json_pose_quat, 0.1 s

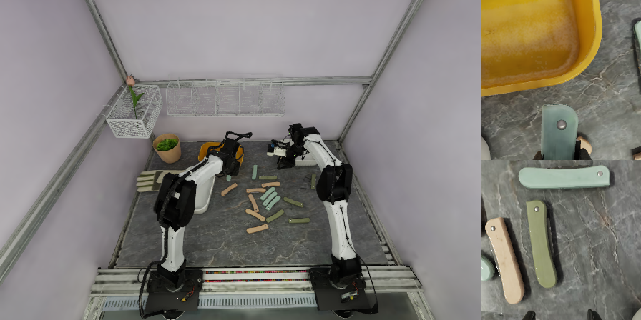R 490 -144 92, 5 42 -91, 98 -19 -4, 35. L 452 102 106, 47 -12 -87, -27 -96 -1, 23. Camera -124 70 875, 64 -1 -77, -2 -100 1
{"right": {"position": [0.490, -0.144, 0.092], "rotation": [0.152, -0.757, -0.617, -0.155], "gripper": 0.035}, "left": {"position": [0.452, 0.102, 0.106], "rotation": [0.030, 0.959, -0.131, 0.249], "gripper": 0.023}}

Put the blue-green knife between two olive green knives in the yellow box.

{"right": {"position": [0.473, -0.132, 0.093], "rotation": [0.159, -0.699, -0.681, -0.150], "gripper": 0.036}, "left": {"position": [0.523, 0.141, 0.125], "rotation": [0.031, 0.951, -0.090, 0.295], "gripper": 0.000}}
